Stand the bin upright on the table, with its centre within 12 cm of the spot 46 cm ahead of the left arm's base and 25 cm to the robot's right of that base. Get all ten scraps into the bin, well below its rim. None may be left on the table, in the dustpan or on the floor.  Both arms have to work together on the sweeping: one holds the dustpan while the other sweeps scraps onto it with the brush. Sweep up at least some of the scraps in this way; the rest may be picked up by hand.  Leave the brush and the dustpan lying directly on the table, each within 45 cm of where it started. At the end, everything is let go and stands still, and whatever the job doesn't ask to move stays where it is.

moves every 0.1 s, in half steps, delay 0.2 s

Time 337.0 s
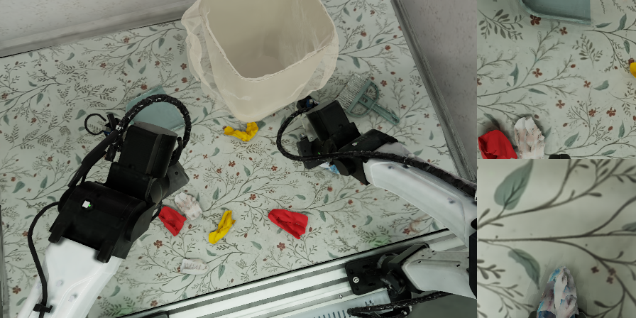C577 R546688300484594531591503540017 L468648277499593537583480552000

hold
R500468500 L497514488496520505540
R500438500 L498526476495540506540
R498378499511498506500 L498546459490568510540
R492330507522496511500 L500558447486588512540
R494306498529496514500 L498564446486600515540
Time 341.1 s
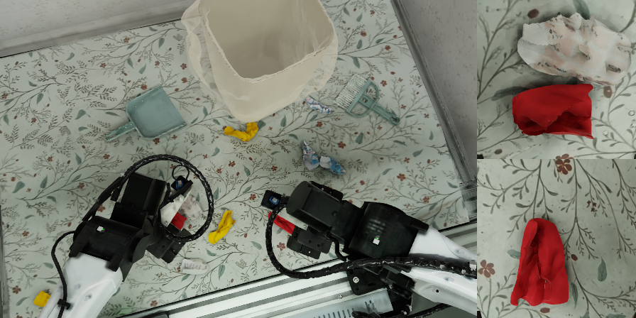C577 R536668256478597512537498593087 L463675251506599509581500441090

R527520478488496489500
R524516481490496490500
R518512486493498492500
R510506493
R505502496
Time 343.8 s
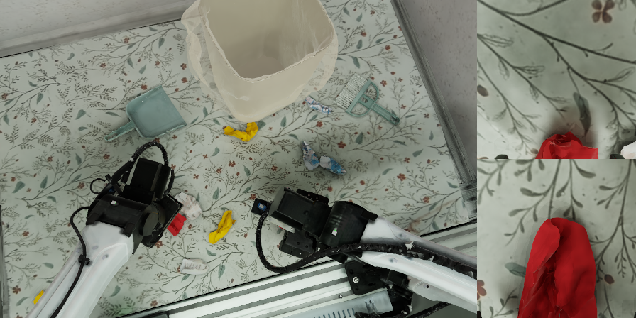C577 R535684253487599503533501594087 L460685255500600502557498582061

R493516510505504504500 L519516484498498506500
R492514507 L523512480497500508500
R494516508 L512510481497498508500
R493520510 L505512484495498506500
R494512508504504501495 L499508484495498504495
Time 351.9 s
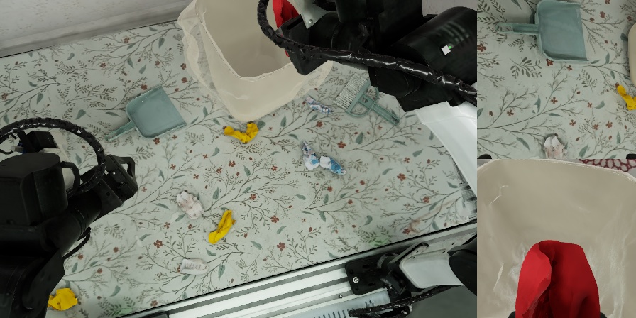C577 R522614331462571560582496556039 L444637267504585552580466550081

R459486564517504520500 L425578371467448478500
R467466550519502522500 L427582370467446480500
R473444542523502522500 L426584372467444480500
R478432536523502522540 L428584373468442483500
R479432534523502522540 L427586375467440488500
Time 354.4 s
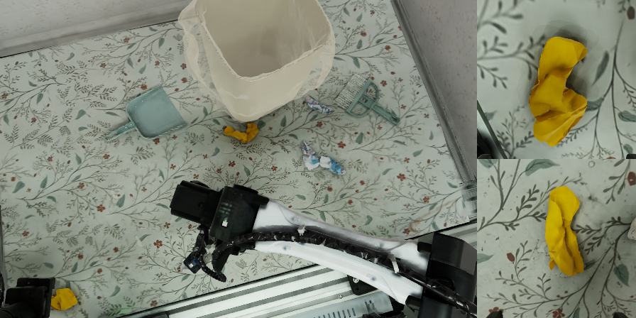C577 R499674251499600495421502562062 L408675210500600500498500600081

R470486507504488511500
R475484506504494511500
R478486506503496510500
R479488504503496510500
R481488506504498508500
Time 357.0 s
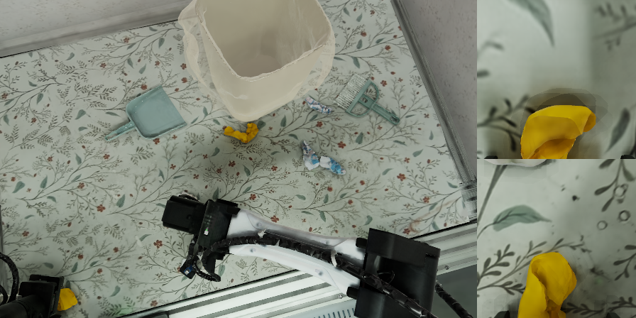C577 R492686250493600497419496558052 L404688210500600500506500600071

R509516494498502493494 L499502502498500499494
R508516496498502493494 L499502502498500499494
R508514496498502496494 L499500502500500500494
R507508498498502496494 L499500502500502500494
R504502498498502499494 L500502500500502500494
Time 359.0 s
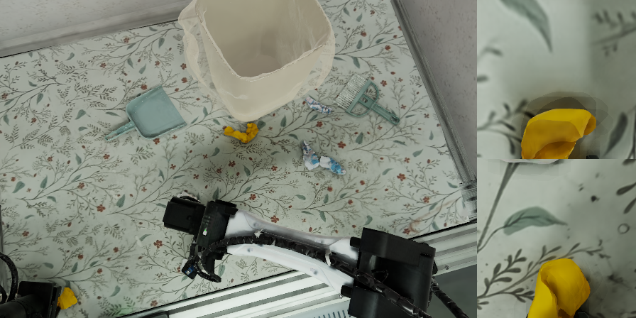C577 R494688249497600496420500559019 L403688211500600500506500600033

R500468503 L503500500500500500495
R499436504500502503500 L501500498500500500507
R505382526502518511500
R511330546502534521500
R524298571502556534500
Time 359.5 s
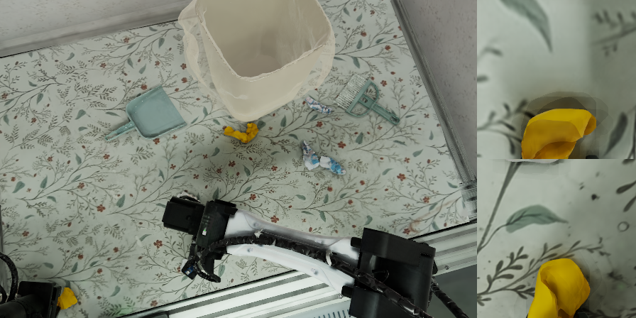C577 R494686250497600496420500560019 L403688211500600500506500600033

R537288588503570542500
R547300588499578544500 L504472501
R549314584496580545500 L505442504500502500500
R545320584495580546500 L518398536509514504500
R542318584497580550500 L527364570517526510500
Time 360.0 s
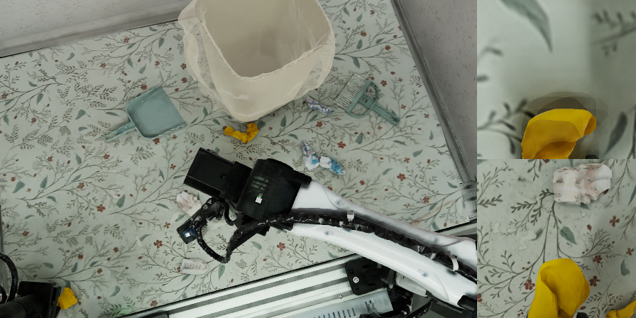C577 R501651268474596506455482587019 L404687210501600500506500600033

R542316587499580554500 L555362599526540512500
R544314588499578557500 L578376609531544508500
R545318596503580562500 L597390608532546504500
R547322603506580565500 L598390609535544504500
R544338618507582568500 L595384614539544504500
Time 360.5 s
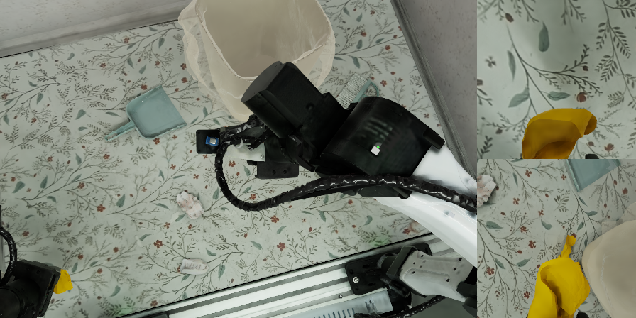C577 R509621290456585528512475596019 L414664229494599515538489592033

R541344636511584571500 L592378617541542506500
R531376661513584572500 L590378620542542507500
R523410682513582570500 L589378625544542508500
R506466672508568556500 L588380629546540509500
R493494652508554543500 L588376636550538510500
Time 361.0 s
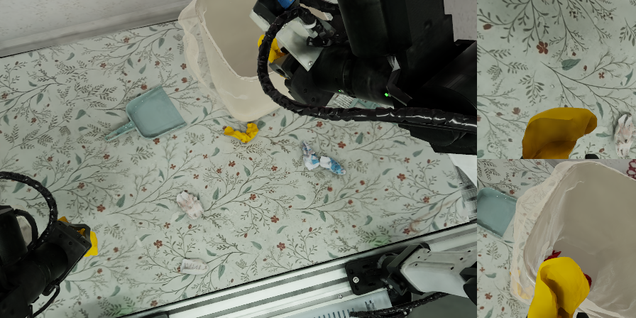C577 R519602316451568555566488574019 L435644250499593537569474568033

R479514612508534529500 L588370639554538511500
R472528584507520518500 L590366640558538513500
R473526562506510512500 L594362641561538516500
R477520553507506508500 L597358641564540518500
R486494539511504508500 L601356641567542518500
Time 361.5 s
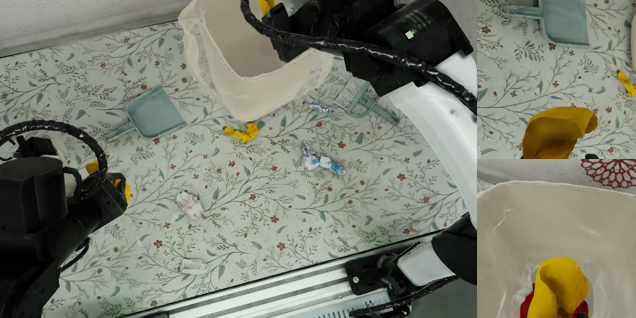C577 R516617336458568560582500557019 L455627273508583555586467538033

R491470528514504511500 L604354638568542519500
R496456522516504512540 L610356640568542519500
R498452519517504510540 L614356641571544519500
R511430498519504512522 L617364643571544519500
R524410478520504513500 L620370640571544519500
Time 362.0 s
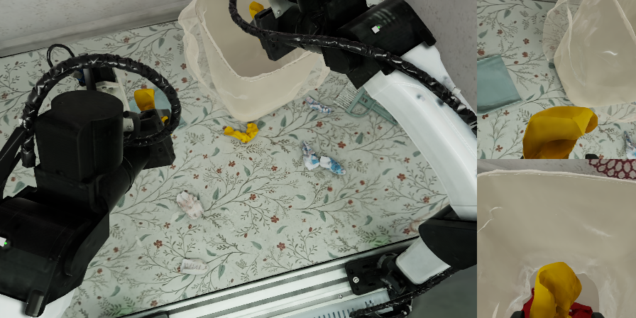C577 R514621339459569559582501557057 L476612297518567572596472502033

R558380473525506516495 L627382641572544517500
R586346475532510521495 L632390637574544515500
R608382526529518522494 L625416627568540513500
R613440573522520521500 L617432618562536511500
R583492583512514517500 L591460596547528508500
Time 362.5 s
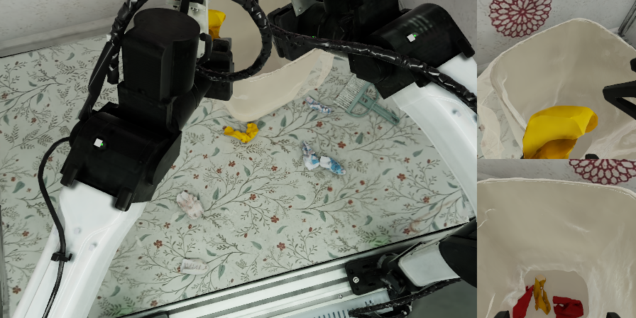C577 R526610337460562567586501551053 L500606324531549582595489471033

R554516571508508513500 L570478583535520504500
R512500541510498510500 L548480559526512499500
R488478519513494510500 L537474548522508497500
R483464510514492508500 L527454528522508494500
R485462506512494507500 L522438514520506493500
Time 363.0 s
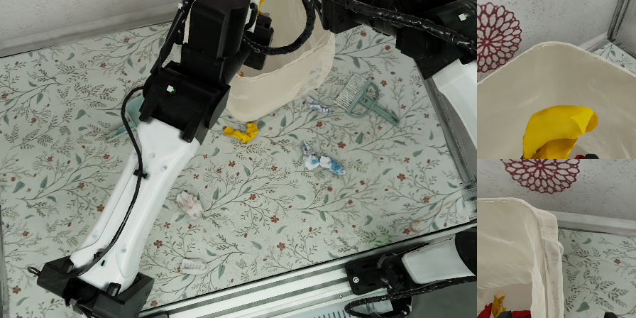C577 R541615349465561572591504540051 L511617338536546581592498461033

R488466506512494507500 L518430506520506493540
R489466504511494506500 L516430505522506491540
R492470504511496506500 L516440505519506492522
R493474502508496503500 L515446504518506493500
R497478500506498502500 L515446504518506493500
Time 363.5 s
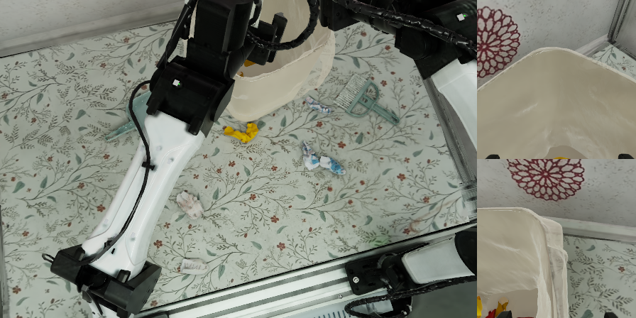C577 R539613350462558572590506542051 L512617341536545582592499460072

R498482499 L512454504515504494500
R500486500 L480456493510508497495
R501490498 L448458483503512500495
R501494498 L398454456496520502494
L345434436492524504494
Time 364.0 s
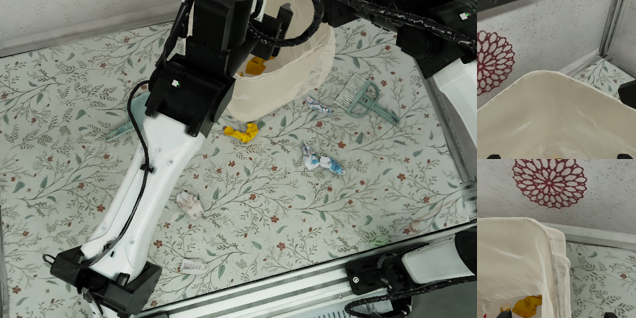C577 R538611350461555574590506543051 L514612340542539582589499454068

L317444417491528506494
L321468405491532506494
L348546403484538511494
L373604412478542513494
L395646421475542514494
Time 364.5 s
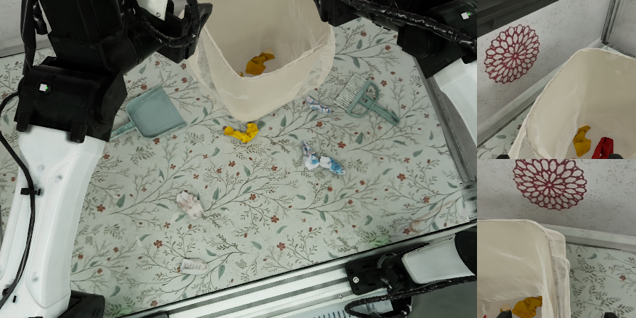C577 R538610350461555574590506543051 L478603331550542576583501445058

L404658425478540513494
L411654423482538511494
L415642423488538509495
L417644427491534508500
L419660431490532507500
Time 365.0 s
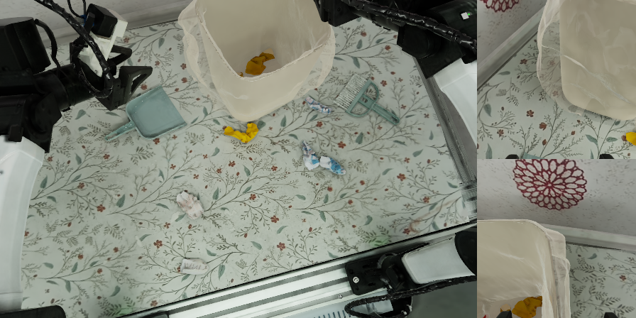C577 R538610350461555574590506543051 L454633321558556559572501430048

L422676434486530505500
L425680433486526502500
L445644436487522498500
L465604441490518497500
L491556456492514494500
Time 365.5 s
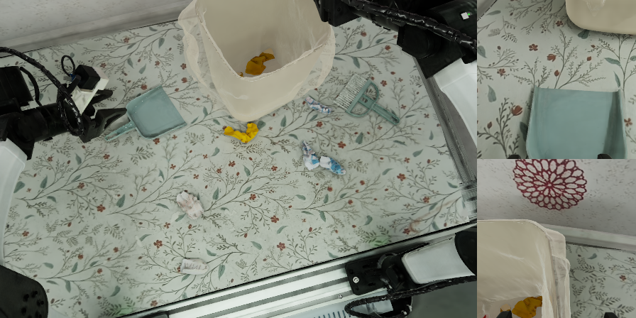C577 R538610350461555574590506543051 L435663313560562550562504421047

L507530460490510490500
L513522462487506488500
L513522462485504486500
L513522462484502485500
L513522462482502484500
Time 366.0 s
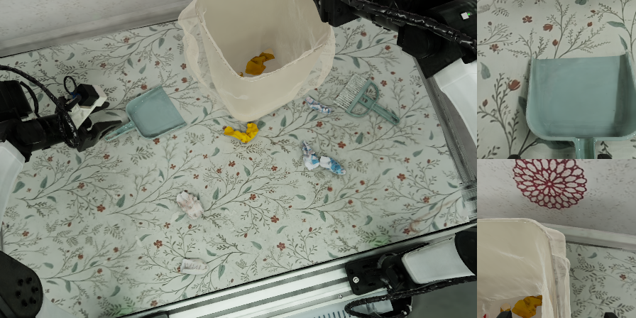C577 R539611350461556573590506543051 L433667312560563549557510418047

L511522466482500487500
L508516473486500489500
L506510482489500494500
L504504491494500495500
hold
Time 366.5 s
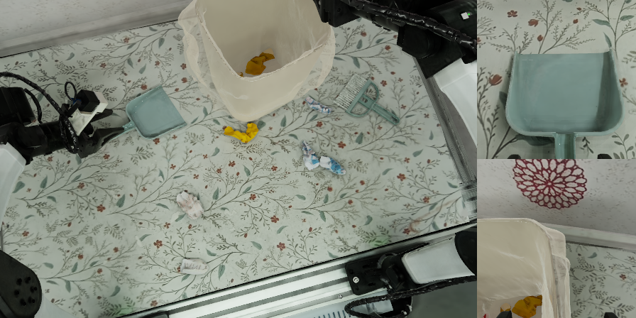C577 R539611350461556573590506543051 L434670308565562545556501417047

hold
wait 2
L498500503
hold
L498500503
L498498503
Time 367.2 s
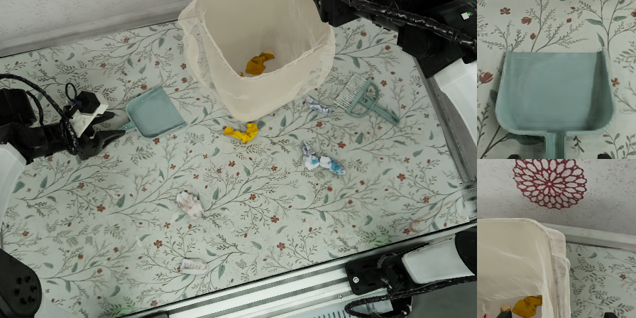C577 R539610350461556573590506543051 L435670307566562543556498417047

L498496503
L498496503
R497520508 L499514502
R494538515497500498500 L500532503
R490554520494500498500 L500544503
R489562524492500497500 L500552500
R486574529492500497500 L502548501
R483586532489500494500 L500542503
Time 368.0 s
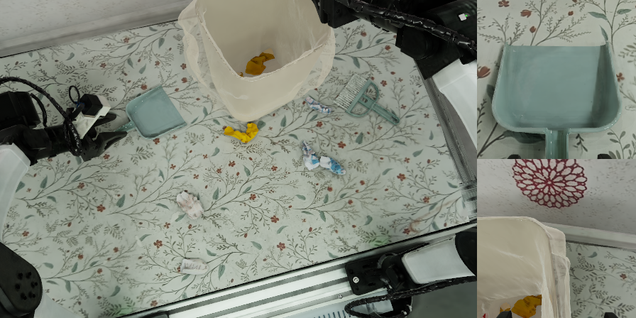C577 R538612350461556573590506543051 L434674308566562543556498417047

R482592534488500496500 L499538504
R483590532489500494500 L499536504
R488580526491500496500 L500532503
R492570521492500497500 L502528501
R492558517 L500520500
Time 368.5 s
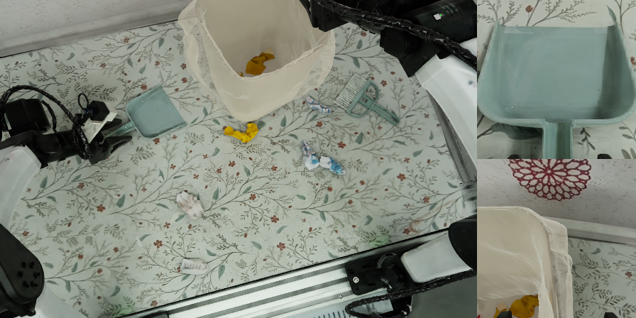C577 R537619353462558572590506544051 L434682308566562543556498417047

R492552517 L500512500
R494540515494500498460 L500502500502502501460
R494534515494500498460 L501494498502502501460
R494534515494500498468 L501494498502502501475
R494534515494500498487 L501494498502500501485
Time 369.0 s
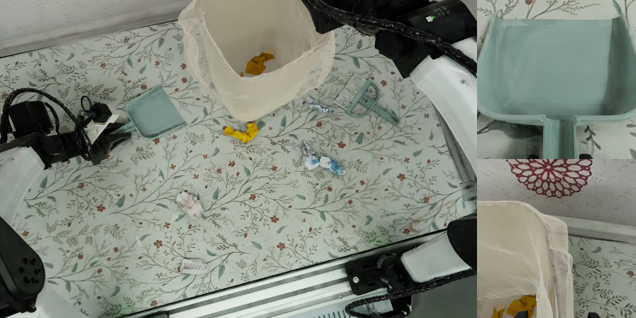C577 R536621353462559571590506544012 L434684308565562544556499417017

R495534514494500498500 L501494498502500501485
R496536515494500498500 L501494498502500501485
R496534512494500498500 L501494498
R497534510494500498498 L501494498
R500534507494500498498 L501494498
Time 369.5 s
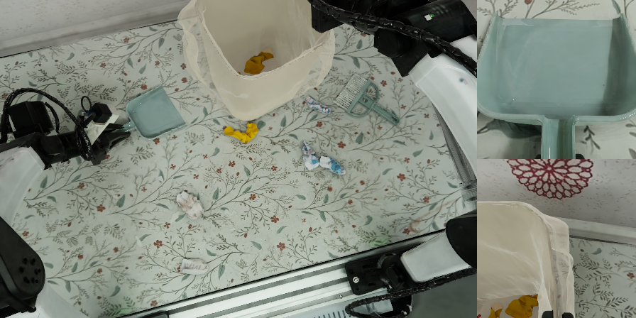C577 R536621354462558572590505544002 L434685308566562543556499417017

R500532503492500497498 L501494498
R501532498492500497498 L500494500
R501532496491500496498 L500494500
R504532495491500496498 L500494500
R504532495491500496498 L499494502
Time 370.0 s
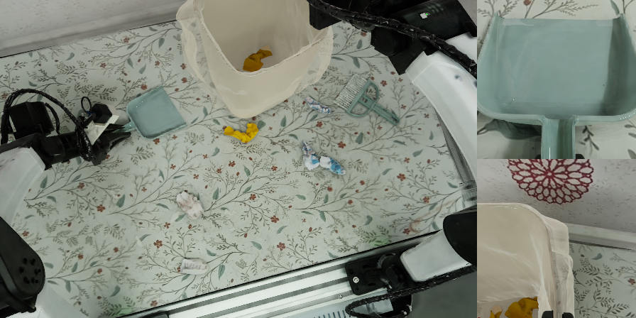C577 R535621356461557572590505544002 L435685308566561544556499417017

R504530495491500496498 L499494502
R502532494491500496498 L498494503
R503530492490500497498 L499494502
R505532494490502497498 L499496502
R505532494491502496498
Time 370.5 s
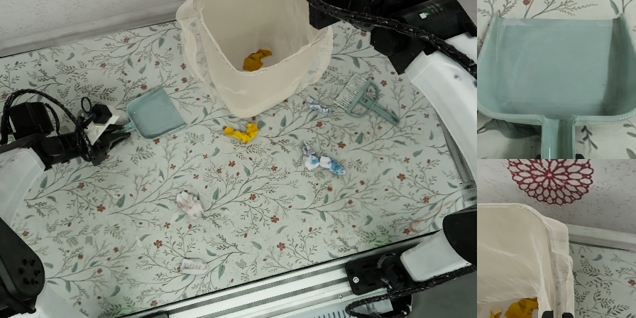C577 R535621356461557573590505544002 L435684307566562544556499417017

R503532492491500496498
R505532494491500496498
R505532494491500496498
R503524492491500496498 L502482491
R502518494492500497498 L502466481502500497490
R502510494492500497498 L502444464505502494490
R501500496494500498498 L500432453504502491490
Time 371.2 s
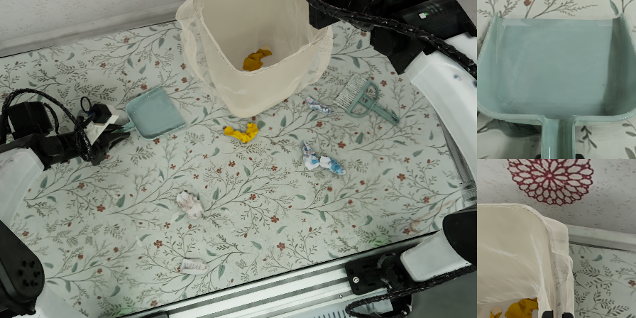C577 R535621356461556573590505544002 L435682307565562544556499417017

R501492496 L501446428502502491490
R502482494496500499498 L509462409500502493490
R503474492500500500498 L514482388498504493490
R502466491 L515490384496504495490
R503462490 L512494384498504496490
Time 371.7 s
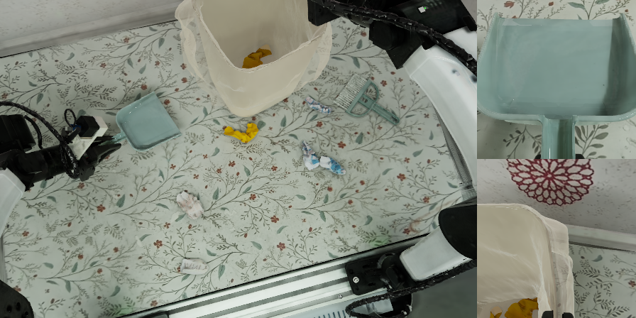C577 R535621357461558572590505544002 L435672292564562545557500418017

R503456490503500502498 L512494381498504499490
R504456488 L512496381
R504456488 L513498380497504500490
R504456488 L513502380494504501490
R504456488506500502498 L515504376494506501490
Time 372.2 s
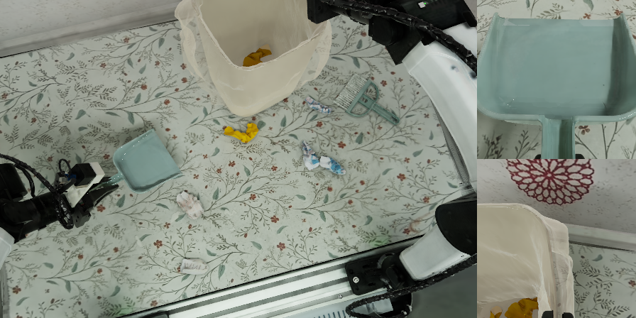C577 R534621358461559571590505544002 L436669269563563545558500418017

R504456488506500502498 L515506374492506501490
R504456488506500502498 L516506372490506500490
R503458490508500503498 L519510382488506499490
R502458491508500503498 L522514391488508499490
R502458494509500504498 L522530421488508496490
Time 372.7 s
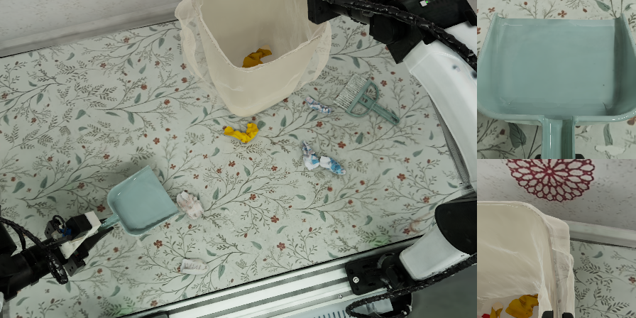C577 R535621357462560570590506544002 L435667247559566546559504419017

R501458496509500504498 L521542446490508493490
R501460498509500504498 L518552469492508491490
R500460497512500504498 L512556481492506491490
R500462500512500504498 L507554490495504494490
R497464500511500506498 L504550495496502495490
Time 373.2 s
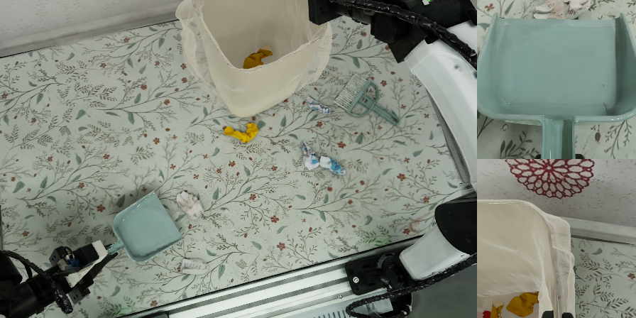C577 R535621356463561570590505544002 L438673237560568542557501418017

R496466502511500506498 L504542495
R492470504510500507498 L504536495496500495490
R494476505508500506498 L505524494496500495490
R494480508507500508498 L506518492495500494490
R494486508505500506498 L507514490493500492490
